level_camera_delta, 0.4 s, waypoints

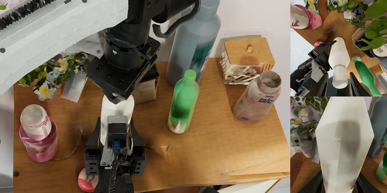R 1 695 358, -3 3 100, 100 0 3, 53. L 7 573 360, -3 100 1, 52 0 86, 41. Camera 759, 7 85 52, 100 -8 0

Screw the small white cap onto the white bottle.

R500500500500500500485 L502500502500500500469
